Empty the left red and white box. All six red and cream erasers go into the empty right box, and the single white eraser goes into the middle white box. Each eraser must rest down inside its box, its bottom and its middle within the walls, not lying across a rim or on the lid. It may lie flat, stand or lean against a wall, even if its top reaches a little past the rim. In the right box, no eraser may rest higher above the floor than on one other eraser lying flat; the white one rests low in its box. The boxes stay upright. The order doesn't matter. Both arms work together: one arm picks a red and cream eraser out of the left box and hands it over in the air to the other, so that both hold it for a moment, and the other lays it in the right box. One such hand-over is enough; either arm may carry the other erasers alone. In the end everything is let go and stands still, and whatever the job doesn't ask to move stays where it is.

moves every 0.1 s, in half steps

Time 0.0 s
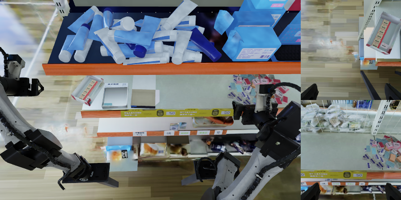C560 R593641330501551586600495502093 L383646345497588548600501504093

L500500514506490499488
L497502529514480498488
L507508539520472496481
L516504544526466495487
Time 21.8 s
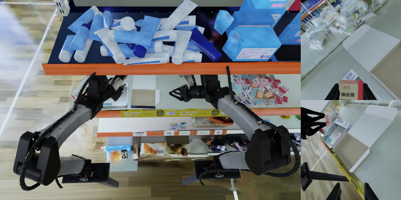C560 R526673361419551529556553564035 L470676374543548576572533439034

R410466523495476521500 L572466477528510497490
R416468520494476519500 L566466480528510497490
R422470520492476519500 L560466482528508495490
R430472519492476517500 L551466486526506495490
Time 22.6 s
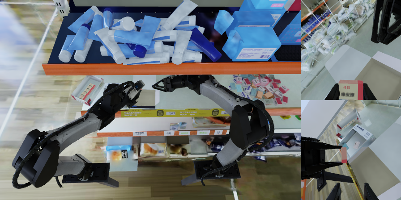C560 R507670368410542509536563568035 L488674366553536577564542436034

R470484506495488509500 L518492498510500499490
R474490503493488507500 L516494498508500499490
R474492503495488505500 L514494498508500499490
R476492501493490505500 L514496498508502499490
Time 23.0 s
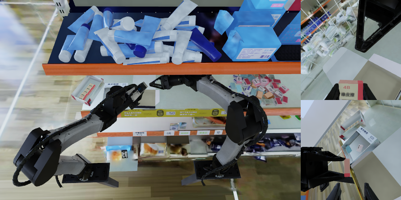C560 R503669370408540505532566568035 L491674364554535577563544436034

R478494501493490505500 L514496498508502499490
R482494498495490505500 L510494501508500499490
R486494498495492505500 L506492503508500499490
R489494495496494502500 L502490504506498497490
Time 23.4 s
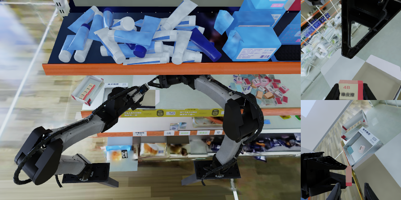C560 R501669370408539502530567568035 L493675364555534576562545435034

R491494495496494502500 L500492504
R493496495496496502500 L500492504
R494496497 L500492504
R494498497 L500494504
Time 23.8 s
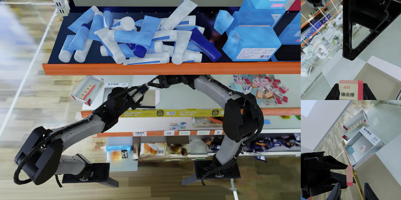C560 R501669370408539501529567568035 L493674364555533577562545436034

R494498497 L500496502
R496498499
hold
hold
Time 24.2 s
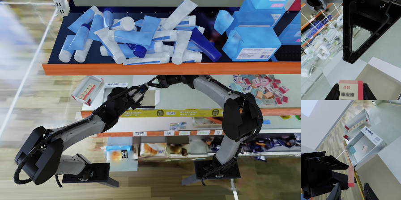C560 R500668370407538499527568568035 L493674364554532578563546437034

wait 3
R488504499504500500500
R474506499506502501500
R467512496506502501500
R470518500506502499500
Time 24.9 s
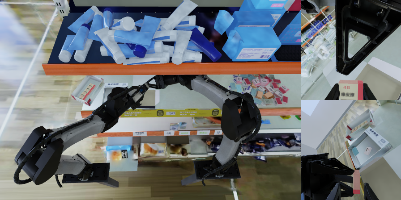C560 R496668368407536498525568569035 L493674364554532578563546437034

R480526502504504498500
R491528505501506496500
R494526503501506496500
R494526501501506496500
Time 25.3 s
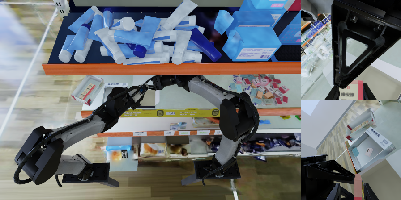C560 R494669368407537498525568569035 L493674364554532578563546437034

R492528499
R494526501
R496526500500504496500
R500526500499504494500
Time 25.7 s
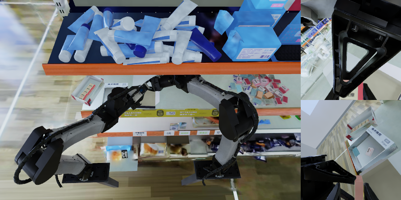C560 R492670367407537498525568569035 L493674364554532578563546437034

R500526500499504494500
R502524500499504494500
R502524500500504496500
R502524500
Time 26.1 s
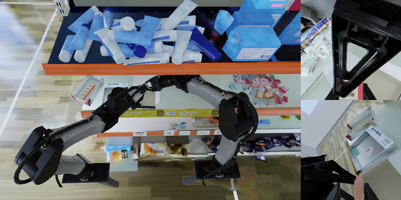C560 R492671367407537498525568569035 L493674364554532578563546437034

R502524500
R502522500
R502516504
R503508506
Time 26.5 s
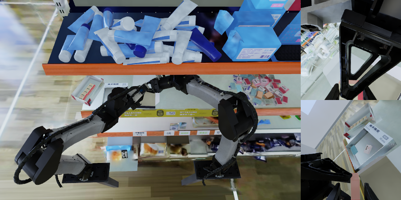C560 R492674366408539498527568568035 L493674364554532578563546437034

R500502504
hold
hold
hold
